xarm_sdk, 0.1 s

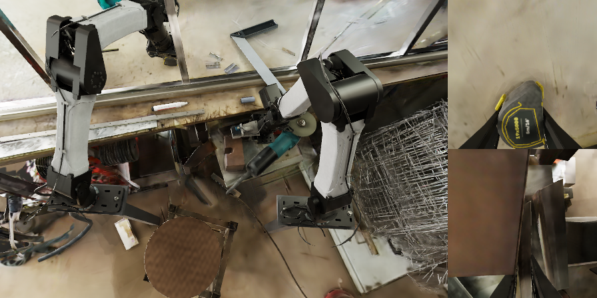R 275 -147 19, 7 38 -92, 96 24 17, 21. L 513 157 144, 29 -3 -96, -11 -99 0, 55. Camera -101 -67 823, 37 2 -93, 6 -100 0
right.set_servo_cartesian([274.8, -147.5, 19.2, 169.7, -20.5, 107.7])
right.set_gripper_position(188)
left.set_servo_cartesian([513.2, 156.8, 143.7, -179.7, -17.0, -6.5])
left.set_gripper_position(494)

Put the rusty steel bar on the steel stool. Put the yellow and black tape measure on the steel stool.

right.set_servo_cartesian([273.8, -147.7, 21.2, 169.5, -20.4, 107.7])
right.set_gripper_position(0)
left.set_gripper_position(125)
